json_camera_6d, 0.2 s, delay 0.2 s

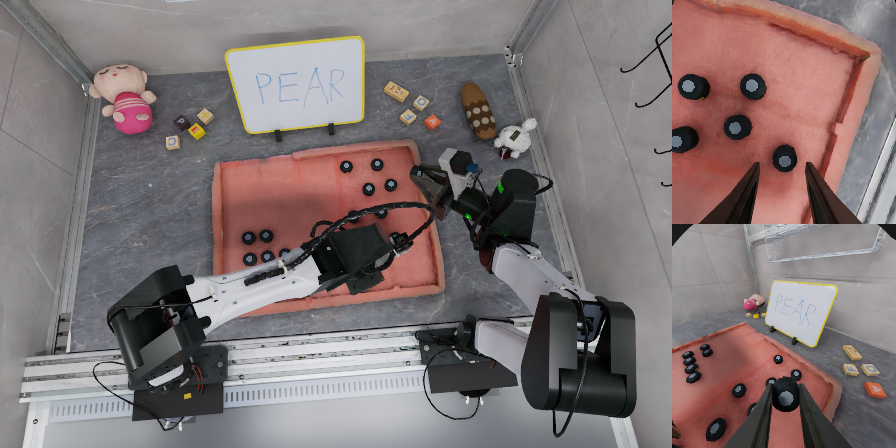R 167 -100 734, -76 -53 37, 63 -73 25, 28. L 69 90 789, 36 13 92, 40 87 -28, 49. Camera 827, 0 -30 -95
{"right": {"position": [0.167, -0.100, 0.734], "rotation": [-0.134, -0.424, -0.896, 0.630, -0.734, 0.253], "gripper": 0.028}, "left": {"position": [0.069, 0.090, 0.789], "rotation": [0.842, -0.469, -0.265, 0.400, 0.874, -0.276], "gripper": 0.049}}

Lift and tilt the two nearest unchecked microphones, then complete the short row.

{"right": {"position": [0.167, -0.100, 0.734], "rotation": [-0.135, -0.424, -0.895, 0.630, -0.734, 0.253], "gripper": 0.017}, "left": {"position": [0.070, 0.097, 0.816], "rotation": [0.837, -0.478, -0.266, 0.407, 0.870, -0.279], "gripper": 0.047}}
